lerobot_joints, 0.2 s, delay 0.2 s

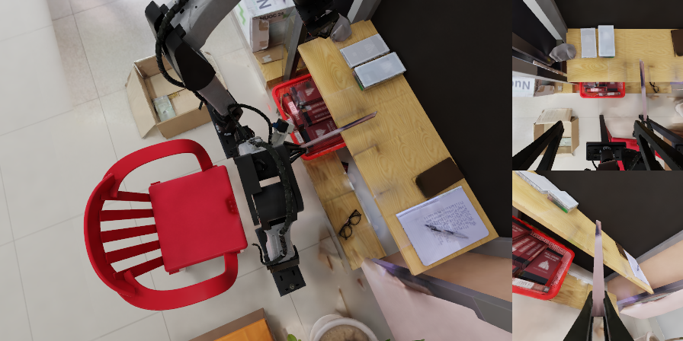R joints 85 120 56 -35 79 58, 191 50 508, 97 -12 -20, 4 -76 65, 12. L joints 13 78 98 -83 6 11, 279 277 766, 47 -1 -88, 0 -100 1, 93. Camera -26 -98 1232, 8 19 -98, 93 -37 0
{"right_j1.pos": 84.9, "right_j2.pos": 119.9, "right_j3.pos": 56.3, "right_j4.pos": -35.5, "right_j5.pos": 78.7, "right_j6.pos": 58.1, "right_grip.pos": 13, "left_j1.pos": 13.1, "left_j2.pos": 77.7, "left_j3.pos": 98.4, "left_j4.pos": -83.2, "left_j5.pos": 6.4, "left_j6.pos": 11.0, "left_grip.pos": 100}

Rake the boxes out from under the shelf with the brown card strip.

{"right_j1.pos": 97.1, "right_j2.pos": 117.0, "right_j3.pos": 49.2, "right_j4.pos": -45.4, "right_j5.pos": 82.9, "right_j6.pos": 53.9, "right_grip.pos": 0, "left_j1.pos": 13.1, "left_j2.pos": 77.7, "left_j3.pos": 98.4, "left_j4.pos": -83.2, "left_j5.pos": 6.4, "left_j6.pos": 11.0, "left_grip.pos": 100}
